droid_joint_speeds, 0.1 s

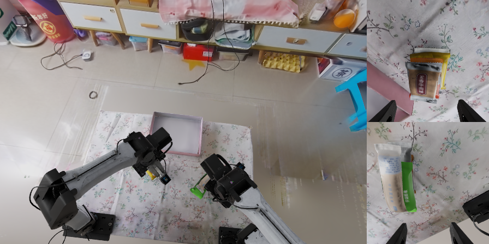R joints 40 74 62 -77 0 78, 153 -181 138, 0 0 -100, -61 -79 0, 54. L joints -42 103 79 -66 0 90, 240 91 93, 0 0 -100, -74 67 0, 75. Camera 70 -48 920, 41 3 -91, 10 -99 2

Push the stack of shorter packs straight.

[0.00, 0.00, 0.00, 0.00, 0.00, 0.00, 0.43, 0.00, 0.01, -0.11, 0.11, 0.00, 0.00, 0.20]
